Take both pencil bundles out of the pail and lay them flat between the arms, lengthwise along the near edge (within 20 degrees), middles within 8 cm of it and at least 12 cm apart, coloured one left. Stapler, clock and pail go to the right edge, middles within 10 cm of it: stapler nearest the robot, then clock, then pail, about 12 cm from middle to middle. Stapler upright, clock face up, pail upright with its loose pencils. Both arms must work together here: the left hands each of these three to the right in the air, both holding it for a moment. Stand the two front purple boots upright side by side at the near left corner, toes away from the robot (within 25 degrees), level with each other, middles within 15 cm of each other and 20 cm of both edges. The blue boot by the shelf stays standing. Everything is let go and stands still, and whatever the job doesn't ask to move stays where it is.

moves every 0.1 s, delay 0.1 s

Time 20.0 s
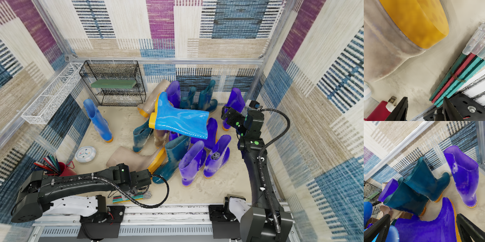C550 R560636376486526596582557496093 L433697307478594527547535419046

L458490521519476497500
L459490520519476498500
L459490519519477498500
L460491518519477499505
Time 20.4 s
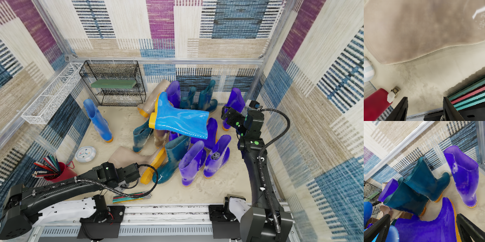C550 R560636376486526596582557496093 L420694313474589536566544439046

L461491516520477499505
L463490516520478499500
L464490515521478498500
L465489516521478498500
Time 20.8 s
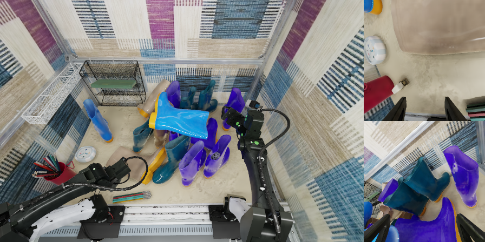C550 R560636376486526596582557496093 L408692317465583543578551464050

L467488515521478498500
L469487515522479498500
L470487515522480499500
L470487514522480499505
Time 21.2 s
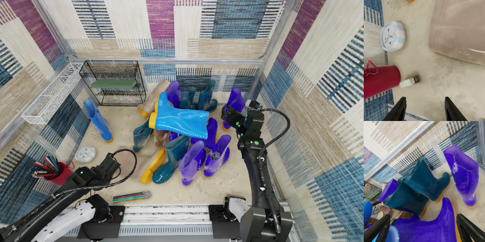C550 R560636376486526596582557496093 L397689319456576547584553493050

L470486514522480500505
L471485514523480500500
L471484513523480500500
L471483513524480500500
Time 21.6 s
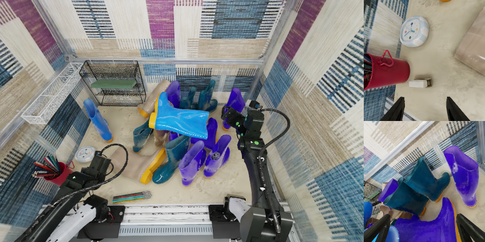C550 R560636376486526596582557496093 L387687320446569548583552520054

L471482513524480500500
L471481512525480500500
L470480512525480501500
L469479511526480501500
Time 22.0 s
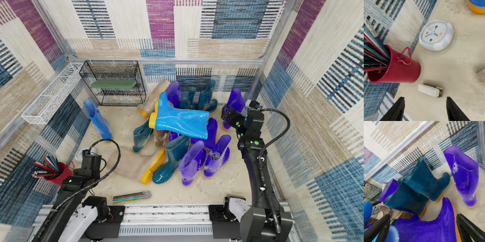C550 R560636376486526596582557496093 L378685321435562545576546546054

L469479511526480501500
L468478510527480501500
L468478511528480501500
L468480510528480501500
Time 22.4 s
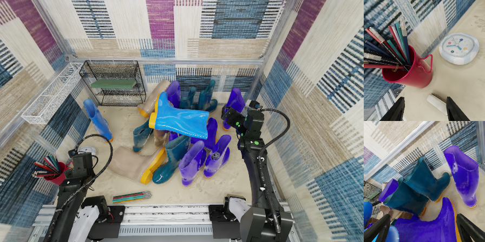C550 R560636376486526596582557496093 L368681321425554539562537569054

L467480510528481501500
L466480509529481502500
L465478508530481502500
L467479508529483503500
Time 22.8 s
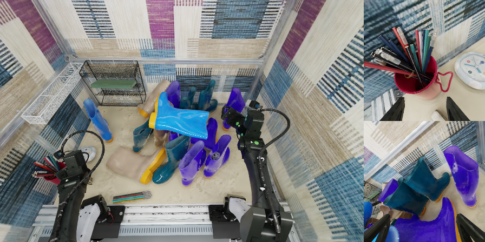C550 R560636376486526596582557496093 L358679320417548530545524586054

L470479508527485503500
L474479508525487504500
L482480508521492504500
L484479508519493505500
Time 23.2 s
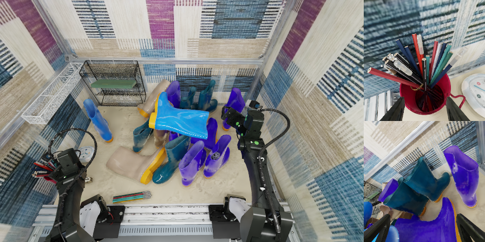C550 R560636376486526596582557496093 L350678320413545523530510595054

L485478506518494505500
L485479505517493505500
L485480505516494505500
L485479506516494505500
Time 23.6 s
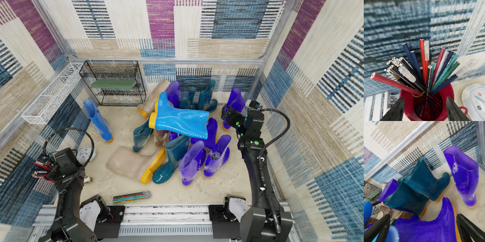C550 R560636376486526596582557496093 L347677320412543520524503597054

L484478505516494505500
L485477505516494505500
L488476507515496506500
L491475508514497506500
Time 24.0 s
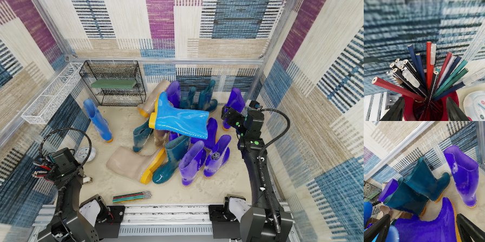C550 R560636376486526596582557496093 L344678319411543517518499598054

L492476507512498506500
L493477506511499506500
L493477506511499506500
L493478506510499506500
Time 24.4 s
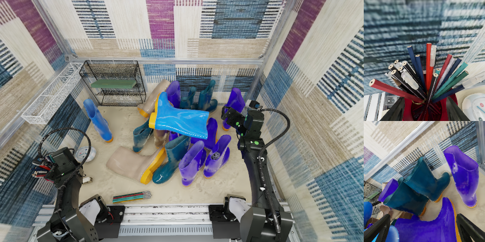C550 R560636376486526596582557496093 L343678319411543517517497598054

L494480506509499505500
L496484505507500504500
L498491502505500502500
L500497500
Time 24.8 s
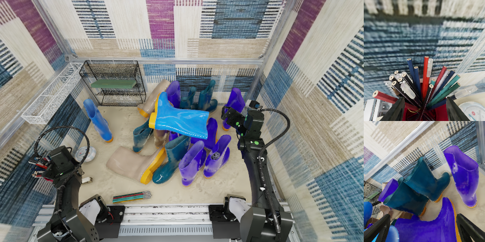C550 R560636376486526596582557496093 L342673321409537519517490598054

hold
L501503500
L501503500
L501503500
L500503500
L500503500
L500503500
L500503500
L501502499
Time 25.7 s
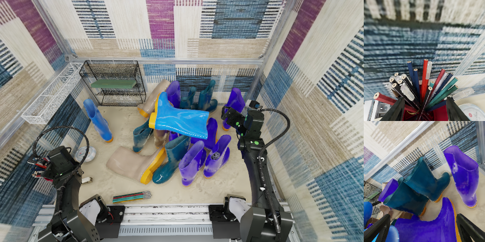C550 R560636376486526596582557496093 L342672321409536520517488598054

L501502499
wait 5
L506501494503495502500
L512500489508489503500
L515502484511484505500
L514504478513480505500
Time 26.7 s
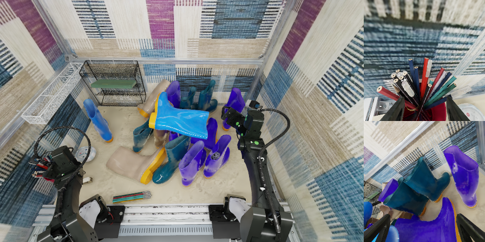C550 R560636376486526596582557496093 L344671321408534519514484598054

L502510476511480505500
L492512477509482505500
L482514484506488504500
L474512491505492503500
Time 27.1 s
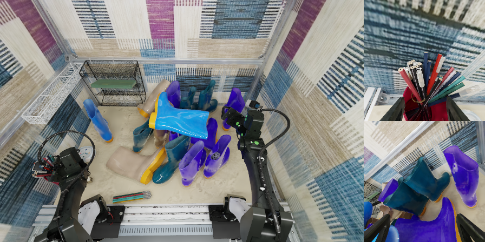C550 R560636376486526596582557496093 L345674316405530508501475597054

L475508498504496503500
L479504504503500503500
L483500507503503503500
L484498505503503503500
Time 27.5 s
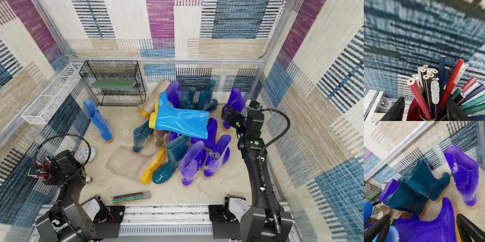C550 R560636376486526596582557496093 L338679314405530502493474596054

L489499504502502502500
L494500504
L498500503500502501494
L499500502500501501494
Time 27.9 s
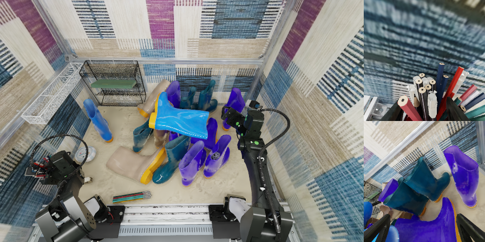C550 R560636376486526596582557496093 L335679315404529503495471596054

L499500501500501501488
L499501500500501501488
L499502500499500501488
L499502499499500500488
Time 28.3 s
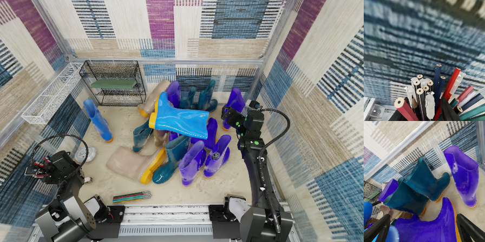C550 R560636376486526596582557496093 L335678315404528504496471596038

L500501500499500500488
L500500499500500500488
L500499499500500500488
L500499499500500500494
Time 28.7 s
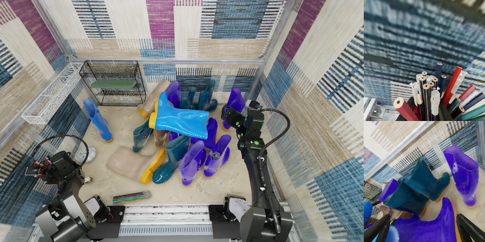C550 R560636376486526596582557496093 L335679315404528504496472596028

L500500499500500500494
L501486501499500501494
L502472503498500502504
L504455507494499504500
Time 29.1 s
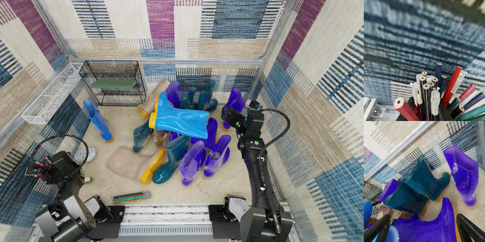C550 R560636376486526596582557496093 L335678315404528504496473596028

L505441512492499506500
L508437515488499507500
L510438513485498507500
L511437513484497507500
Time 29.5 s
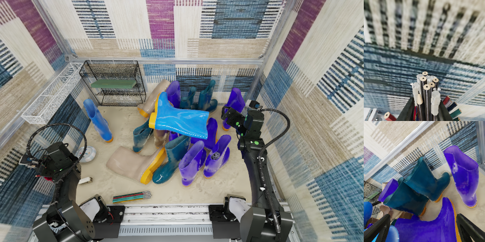C550 R560636376486526596582557496093 L337662320403522504500479598028

L511436512483496508500
L507457506486496505500
L504478501491497503500
L502494496493497500500
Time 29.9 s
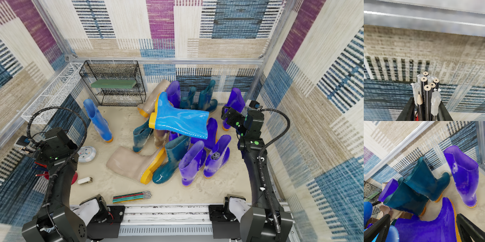C550 R560636376486526596582557496093 L339644325401514503501489599027

L502498497495497500500
L501497498497498500500
L501496499
L501495500
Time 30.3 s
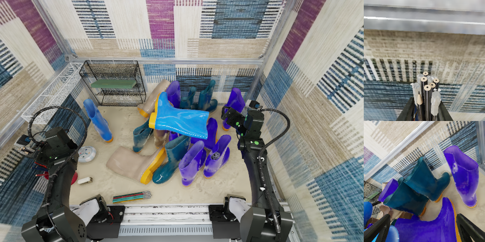C550 R560636376486526596582557496093 L340644324401514500499494600027

L501495501
L500496501
L500498501
hold
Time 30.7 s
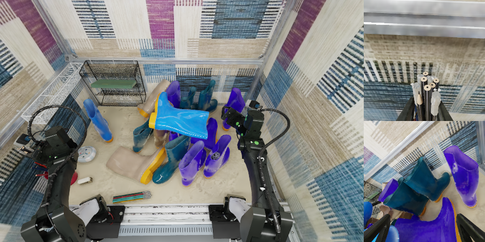C550 R560636376486526596582557496093 L340643324401514499498495600027

hold
L513494504496506500500
L527488508492512499500
L529487507491512499500
L532488504489513500500
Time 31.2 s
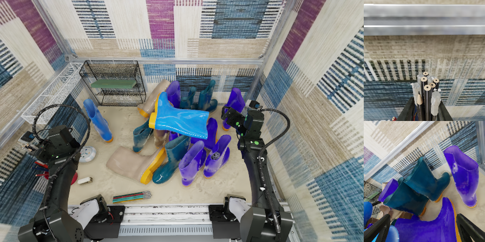C550 R560636376486526596582557496093 L345641327401515507507499600027

L535496503485514500500
L526502502486511500500
L527507501485512500500
L528511500484513500500
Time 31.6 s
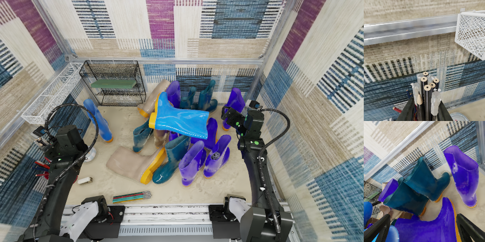C550 R560636376486526596582557496093 L355639330404515522523508597027

L537516503482517500500
L538520503481518501500
L535524501481518502500
L533526499482517502500
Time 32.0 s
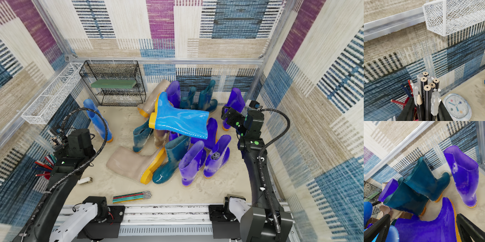C550 R560636376486526596582557496093 L368642333410519539543524587027

L533529498482517502500
L533533498481517503500
L532534497480517503500
L531535497480517504500
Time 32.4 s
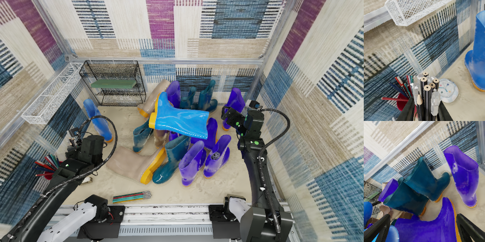C550 R560636376486526596582557496093 L381647335421525556562536570027

L532535496480517504500
L533535496481517504500
L534535494481517503500
L534534492481517503500
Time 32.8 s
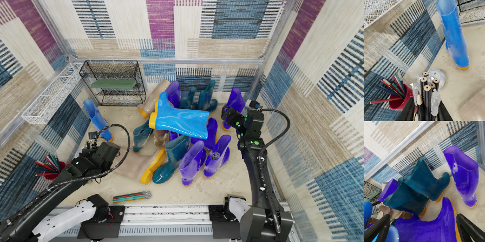C550 R560636376486526596582557496093 L394655336434533567573549548027

L522526491486511502500
L521524490486510502500
L525523490486511502500
L522520491488510502500
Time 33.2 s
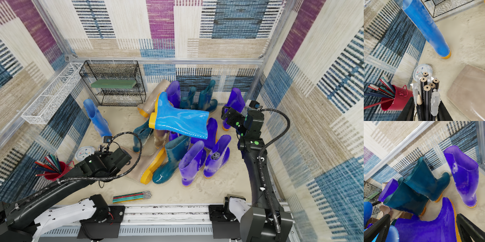C550 R560636376486526596582557496093 L404662335445541573578556527027

L525520489487511502500
L526520488487511502500
L525517488488510502500
L526518486487510503500
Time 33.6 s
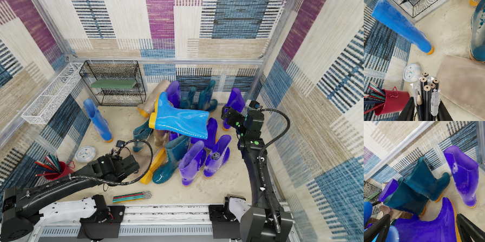C550 R560636376486526596582557496093 L416668333455549575579561508027

L527518484486510503500
L526517484487510503500
L527517483487510504500
L527518482486510504500
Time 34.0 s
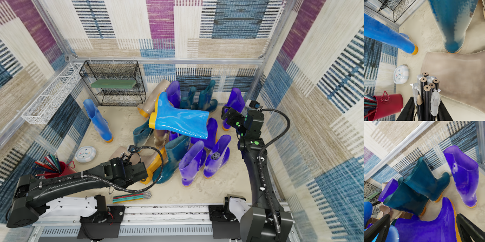C550 R560636376486526596582557496093 L427672330465556575578562490027

L528517481486510505500
L528517479486510505500
L529517477486511506500
L528517477486511506500
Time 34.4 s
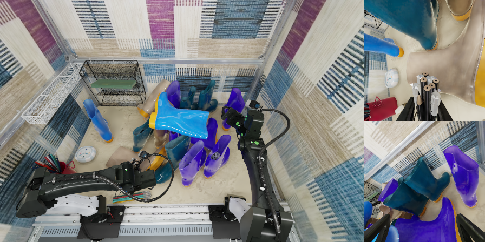C550 R560636376486526596582557496093 L440677325474564572574562472027

L527517475485511507500
L527517473485512507500
L526516473485512507500
L526516471485512507500
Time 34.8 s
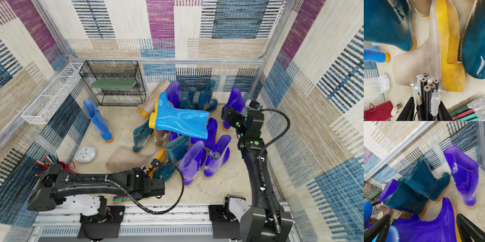C550 R560636376486526596582557496093 L451681318481572567566560455027

L525515470485511507500
L525515470485511508500
L525515471485512508500
L525516471485512508500
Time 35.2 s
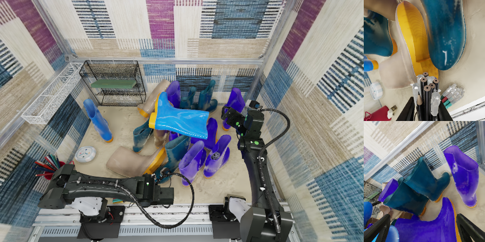C550 R560636376486526596582557496093 L463684309487579560557555439027

L524515472485512508500
L527516475484512509500
L530516479484512509500
L530515481484511509500
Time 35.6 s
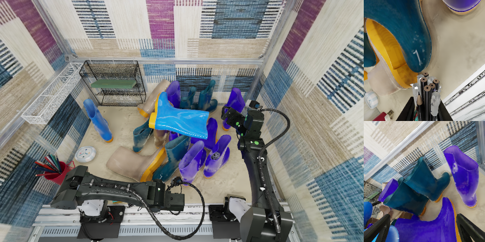C550 R560636376486526596582557496093 L474688301491586550546548426027

L531516484484512509500
L531516486483512509500
L529516488483512509500
L529517492482512510500
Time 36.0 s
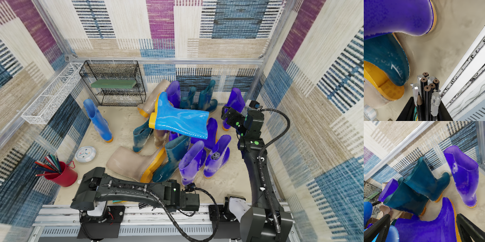C550 R560636376486526596582557496093 L489691296493592539535539415027

L528519496482512510500
L523518498483512510500
L516523506482511510500
L509526512482511510500
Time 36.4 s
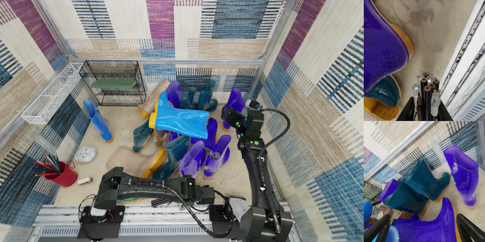C550 R560636376486526596582557496093 L503695296495596527524527407027

L504526514484509510500
L497529507488506509500
L492529497491504507500
L489529497494503506500
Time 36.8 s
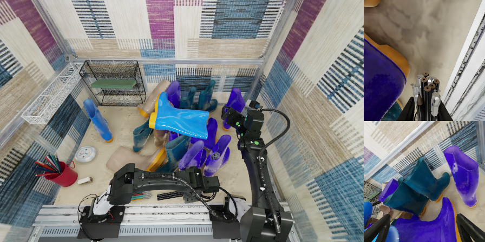C550 R560636376486526596582557496093 L508701300493598517515517403027

L488529497495501506500
L489525498496500506500
L489523498496499505500
L488522498496499505500
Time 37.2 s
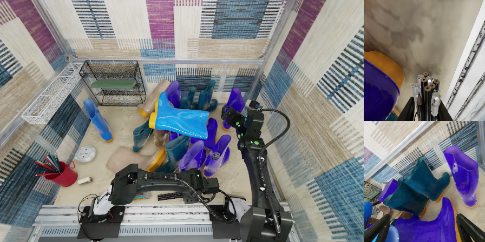C550 R560636376486526596582557496093 L508706300493599515513516402027

L487521498496499506500
L487520499496498506500
L487521499497498506500
L486522498496498506500
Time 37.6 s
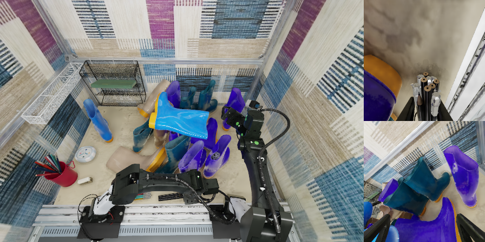C550 R560636376486526596582557496093 L509709300493599515512516402027

L485520498496498506500
L486517498496498506500
L486514498497498506500
L486513498497498506500
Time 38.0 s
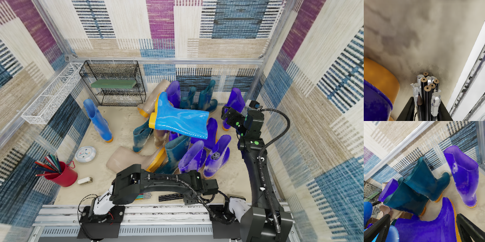C550 R560636376486526596582557496093 L509711300494599515513516402027

L485513498497499507500
L485513498497499507500
L486512498497499506500
L489507499497499505500
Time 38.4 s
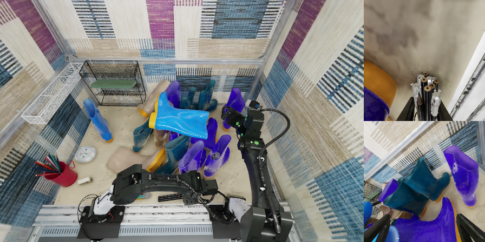C550 R560636376486526596582557496093 L508712300492599514513515402027

L490505499498499504500
L490505499498499504500
L490505499498499504515
L490505500498499504515
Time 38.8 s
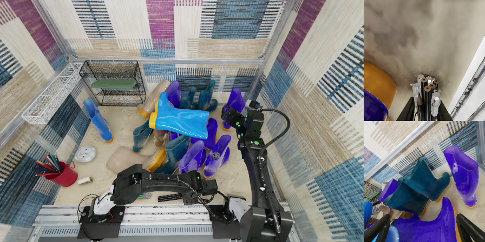C550 R560636376486526596582557496093 L507713300492599514513515402029

L491504500499499504511
L496501499
L499499498
L501499498
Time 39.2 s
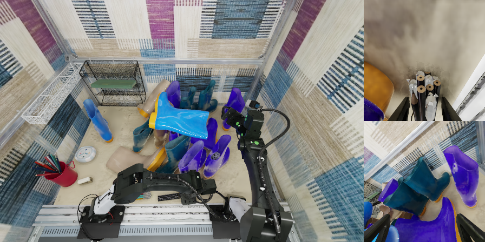C550 R560636376486526596582557496093 L505714300488598512513514402041

L501499499
L502499499
L502479496501499499500
L502459492502498500500
L489450487506491500506
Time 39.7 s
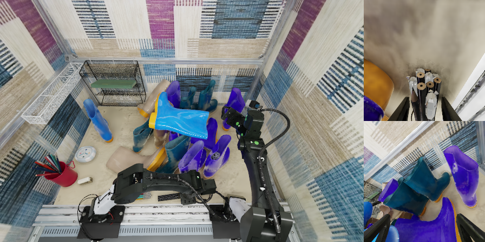C550 R560636376486526596582557496093 L504713300486598512514514402041

L475449483510485500506
L457461486513480502507
L450468493514477501500
L462476500513480499500
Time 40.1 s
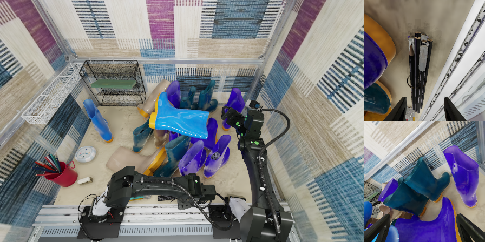C550 R560636376486526596582557496093 L497702294482597517524521405049

L464481504513480498500
L464484504514480497500
L468485503513483497500
L467484505514482496508
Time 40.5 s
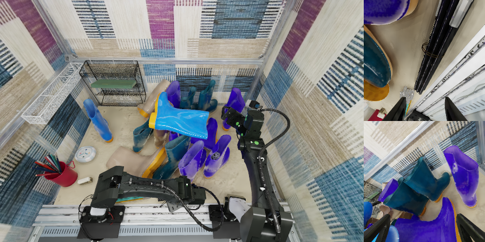C550 R560636376486526596582557496093 L484700294474594522541532414050

L466484507514481496508
L469486507513483497500
L467486510513482497500
L464486512514481497500
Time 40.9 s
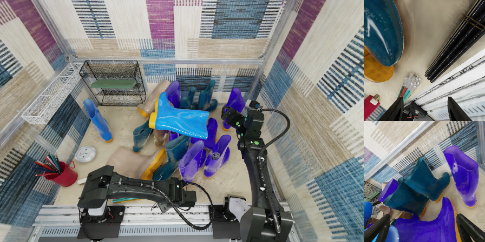C550 R560636376486526596582557496093 L473698295469591527554540426058

L467487511512484498500
L466485513513483498507
L463486516514480498507
L466488515513483499500
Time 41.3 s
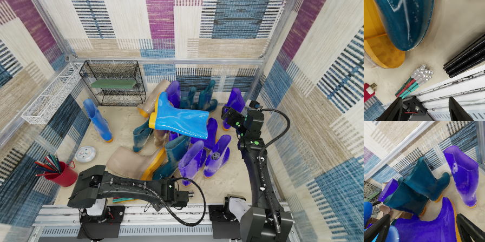C550 R560636376486526596582557496093 L463697297465589530565546440062

L463487516514482499500
L462486516515481499500
L465488514512484500500
L462486515513483500507
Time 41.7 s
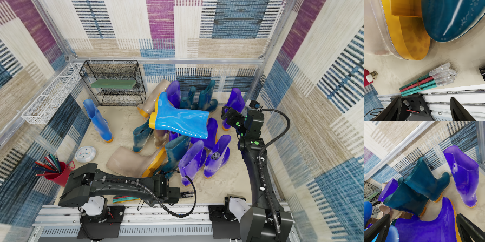C550 R560636376486526596582557496093 L453696300458585531574552458064

L460487515514481500507
L465488513513485501500
L462487514513483501500
L460487514514482501500
